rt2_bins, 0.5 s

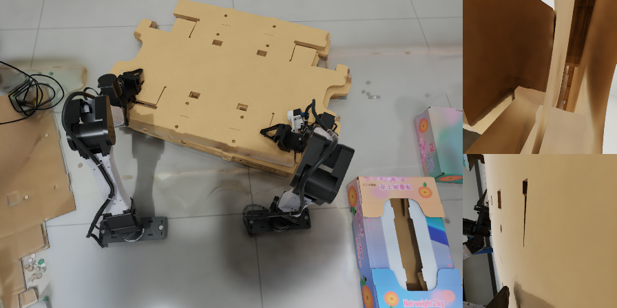R 271 -216 74, 46 73 -50, -17 -48 -86, 53. L 543 215 50, 87 -35 -34, 35 -5 94, 43. Camera -146 -32 1007, 36 -6 -93, -7 -100 4

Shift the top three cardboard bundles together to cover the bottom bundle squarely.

0 128 128 128 128 128 128 137 128 127 128 128 128 128 170
